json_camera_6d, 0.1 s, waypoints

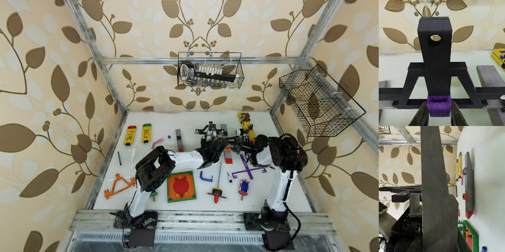R 209 88 890, -94 -25 24, 2 65 76, 28. L 115 46 877, 3 -55 84, 100 1 -3, 24. Camera 871, -2 -64 -77
{"right": {"position": [0.209, 0.088, 0.890], "rotation": [0.343, -0.717, 0.607, 0.017, 0.651, 0.759], "gripper": 0.028}, "left": {"position": [0.115, 0.046, 0.877], "rotation": [-0.009, -0.837, -0.546, 0.999, 0.010, -0.031], "gripper": 0.024}}

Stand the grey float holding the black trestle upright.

{"right": {"position": [0.197, 0.087, 0.892], "rotation": [0.331, -0.725, 0.604, 0.021, 0.645, 0.764], "gripper": 0.000}, "left": {"position": [0.116, 0.046, 0.877], "rotation": [-0.013, -0.834, -0.551, 1.000, 0.005, -0.031], "gripper": 0.000}}
